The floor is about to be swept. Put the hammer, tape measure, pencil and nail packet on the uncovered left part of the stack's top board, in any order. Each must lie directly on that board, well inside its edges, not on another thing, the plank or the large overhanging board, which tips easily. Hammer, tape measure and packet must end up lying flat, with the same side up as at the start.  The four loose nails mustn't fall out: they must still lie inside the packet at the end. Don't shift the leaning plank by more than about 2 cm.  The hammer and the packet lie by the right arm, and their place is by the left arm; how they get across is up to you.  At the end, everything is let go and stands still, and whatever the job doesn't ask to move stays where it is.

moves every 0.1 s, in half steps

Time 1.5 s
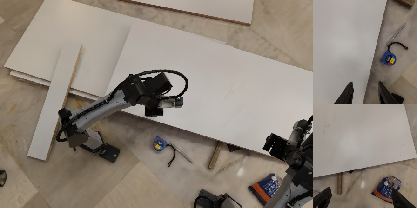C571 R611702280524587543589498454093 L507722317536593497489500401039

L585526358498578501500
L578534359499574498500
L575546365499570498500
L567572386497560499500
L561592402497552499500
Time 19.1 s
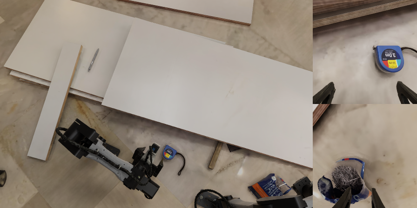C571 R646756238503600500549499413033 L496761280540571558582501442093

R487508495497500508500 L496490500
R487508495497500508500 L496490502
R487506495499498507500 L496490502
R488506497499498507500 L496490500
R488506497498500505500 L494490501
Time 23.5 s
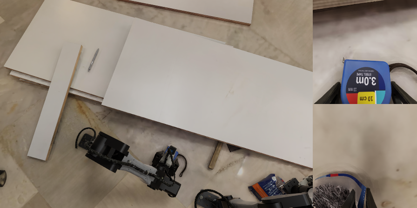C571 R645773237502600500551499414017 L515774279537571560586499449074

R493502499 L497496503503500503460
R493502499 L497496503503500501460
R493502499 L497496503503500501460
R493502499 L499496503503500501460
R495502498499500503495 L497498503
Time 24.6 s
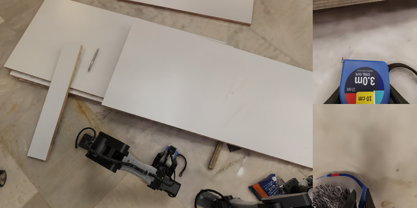C571 R645773237502600500551499414014 L515774279537571560586499449057

L499498503
R496502500 L499498503
R496502500 L499496503
L497498503
L499498503
L499498503
L499496503
L499496503
L499498503
L499498503
L497498503
L499496503
L499498503
L497498503
L499496503
L499498503
R497484499 L493476503
R497466499 L489456505
R497438499 L483418506
R503412501 L481382502
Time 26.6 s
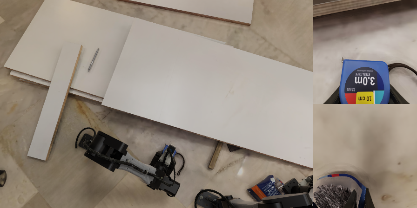C571 R643771236496600498551500414013 L512770281534571562586503449057

R511388506503498492490 L480344500498502495490
R512376508506498489490 L472328502
R495368518506492489490 L459324512
R478366528506484489490 L450328521503500503490
R447380548505468491490 L447340553504496505490
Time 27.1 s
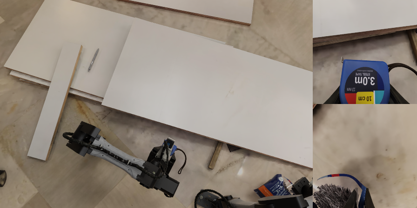C571 R642754238497600497555499416013 L510739282538571560586498449057

R425394567506456493490 L448348583504492505490
R405414581506446493490 L455380628504486505490
R398430586507442492490 L466406661503482507490
R395442587509440491490 L467438673503484507490
R391452583508438494490 L475454667500488504490
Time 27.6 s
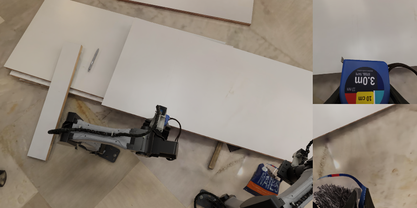C571 R624742255498600496582499443013 L503721312523570567594502466057

R388458577508438494490 L468464655497492499490
R386462574511436495490 L458470649498494496490
R383464566511436495490 L438476638498496495490
R381466561512436497490 L428476632500498491490
R377470554512434497490 L415478622501500488490
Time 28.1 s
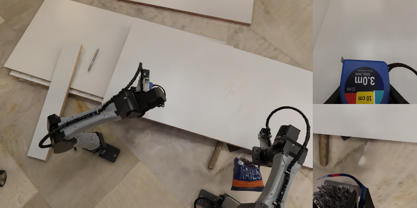C571 R600739270500600496599499487013 L485719345508572568598505484057

R375472548513434499490 L411476618503500488490
R372476538513434499490 L413476619505504487490
R373478534513434500490 L420474622507506486490
R371480526512434503490 L422476628509508487490
R369482522512436503490 L426474632511510486490
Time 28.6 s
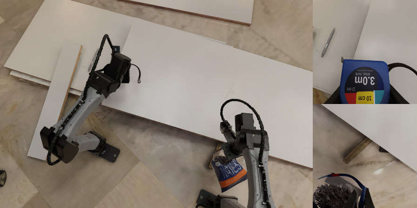C571 R576738278502600496595499531013 L460720367498575566600505497057

R367486517513438505490 L430474642512512488490
R365488518511440506490 L434464649517512488490
R363490518512444508490 L433448658523512487490
R359488524515446509490 L431444661527510488490
R356486522517450512490 L424444662528510489490
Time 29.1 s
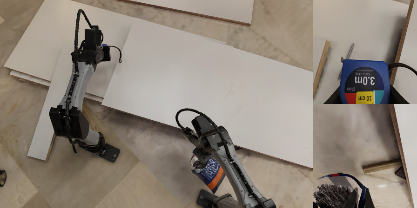C571 R546740278505600494567501574013 L435725396494579562600504505057

R354486518517452512490 L420446662526508490490
R353488514516452515490 L418448663525506493490
R351488511514452516490 L415448662525506493490
R351494511512454517490 L425468653522506495490
R350496509512452517490 L430486646518506496490
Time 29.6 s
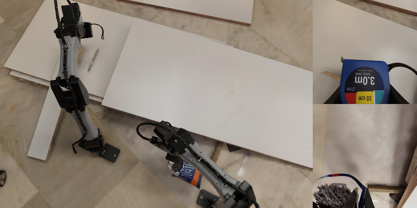C571 R518744278507600497538501593012 L413725427491576565599502511057

R362518506510456517490 L454520631515508495490
R373538505508458518490 L473546620514508496490
R411562508508472518490 L493566604514510496490
R436578514508482518490 L501568603515510495490
R458576515509492520490 L505554599520510495490
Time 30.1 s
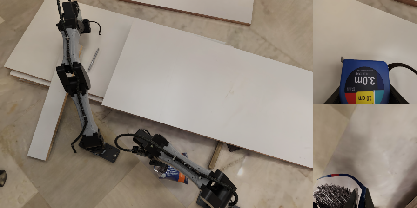C571 R503757276507600497518501598012 L405745445491579561599502512057

R465570514508494518490 L504534599525508497490
R462550517511496519490 L507512578525508497490
R460534518512496521490 L509498559525508497490
R462522517511496519490 L513490543523508498490
R465520514508496518490 L513502534521508497490
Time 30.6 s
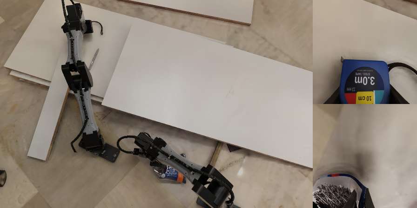C571 R503772277506600498517501599012 L404757456491575565599501512057

R468508512507498516490 L513500525516508497490
R472498511507498515490 L515498513509508496490
R474496510507498515490 L516498506505508496490
R474496510507498515490 L515498504503508497490
R474496510507498515490 L517498503503508497490
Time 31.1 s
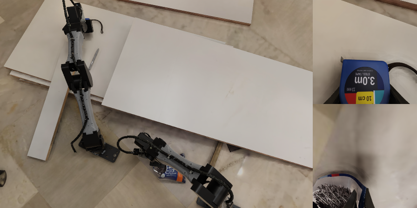C571 R502773277506600498517501599012 L404757458491572569599501512057

R474496510507498515490 L516498501503508497490
R476494509507498515490 L516496501503508497490
R476494509506498513490 L516498501500508496490
R476494509506498513490 L515498500500508496490
R476494509506500513490 L517496499500508496490
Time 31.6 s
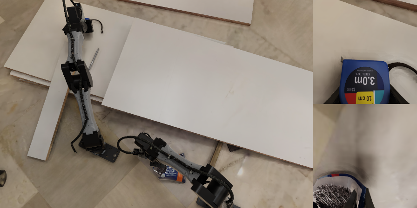C571 R502773277505600498516501599012 L404757458491572569599501511057

R476494509506500513490 L516496501500508496490
R476494509506500513490 L516496501500508496490
R476494509506500513490 L516496501500508496490
R476494509506500513490 L516496501502508495490
R478494510507500510490 L516496501502508495490
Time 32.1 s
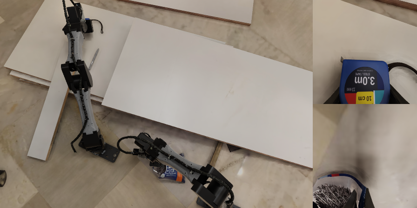C571 R501773277503600498516501599012 L404757458491572569599501511057

R480494509506500508490 L516498501502508495490
R486494508505500506490 L516498501502508495490
R491494509506500504490 L516498501502508495490
R494494507 L514498502503508497490
R495494509 L516498501503508497490
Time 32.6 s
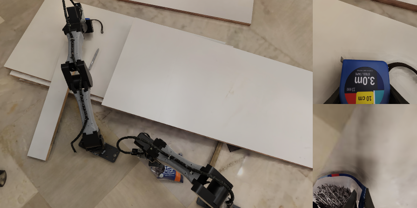C571 R500773277500600498515502599012 L404757458492572569599501511057

R494494507 L513496500501506497490
R494494507 L513496500
R495492509 L513498500
R497492508505500502520 L513498500500504496520
R497492508505500502520 L513496500500504496520
